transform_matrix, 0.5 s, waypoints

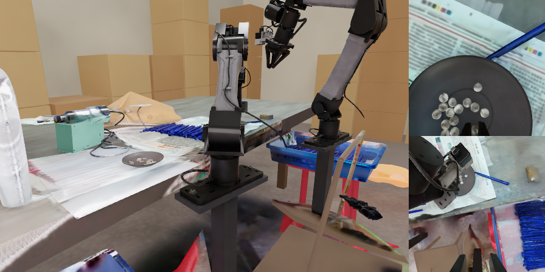R 245 -257 261, 41 -1 -91, -2 -100 0, 24. L 365 -189 24, 29 -37 -88, -77 -63 1, 8. Camera -369 628 267, 73 -63 -27, -66 -75 -2
right matrix: 0.912 -0.016 0.409 0.245 -0.013 -1.000 -0.011 -0.257 0.409 0.005 -0.912 0.261; gripper: 0.024
left matrix: 0.564 -0.772 0.292 0.365 -0.677 -0.635 -0.373 -0.189 0.473 0.013 -0.881 0.024; gripper: 0.008

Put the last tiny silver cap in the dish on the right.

right matrix: 0.912 -0.016 0.410 0.245 -0.013 -1.000 -0.011 -0.257 0.410 0.005 -0.912 0.261; gripper: 0.025
left matrix: 0.564 -0.769 0.302 0.368 -0.671 -0.639 -0.376 -0.189 0.482 0.009 -0.876 0.027; gripper: 0.005
